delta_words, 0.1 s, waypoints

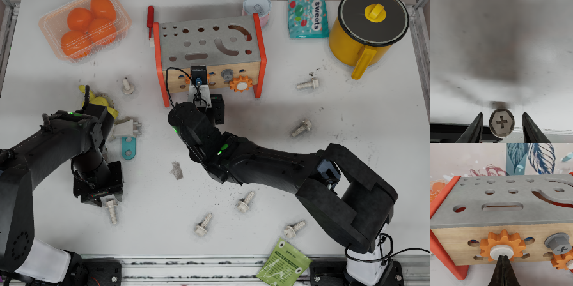R -32 754 395, -9 35 93, 100 2 9, 0. L -234 853 159, 9 92 -37, 97 0 24, 43. Camera 876, 1 94 33, 100 -1 0

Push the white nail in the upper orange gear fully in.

R left 3 down 2 away 3 ccw 1 tipright 1 L left 1 tipaway 0 open 1
